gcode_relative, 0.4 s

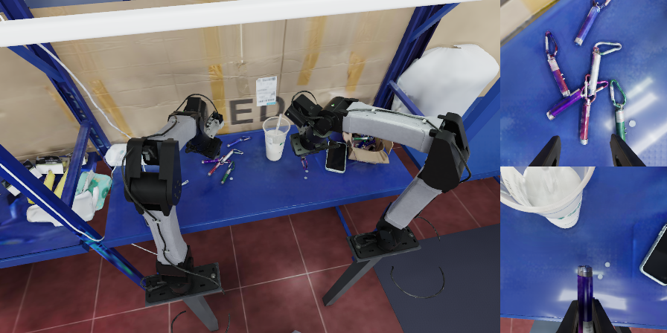R 292 -114 156, 41 2 -91, 8 -100 1, 13. L 397 173 97, 32 -26 -91, -61 -79 1, 47. Camera -248 159 815, 61 -12 -79, -19 -98 -1

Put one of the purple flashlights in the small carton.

T1 G91 G1 X17.9 Y-42.8 Z-0.1 A0.1 B0.4 C-7.4 S0.0
T2 G91 G1 X18.8 Y-23.9 Z-26.6 A-0.1 B-0.1 C-4.8 S40.3
